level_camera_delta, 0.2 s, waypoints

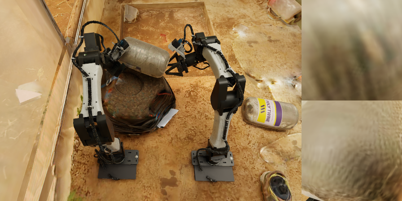R 66 699 557, -92 37 -12, 4 39 92, 78. L -151 664 563, 40 72 57, 66 20 -72, 69. Camera 957, -2 88 48, 100 2 0

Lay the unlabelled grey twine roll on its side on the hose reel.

R447479528518494513499 L493487488508509491499
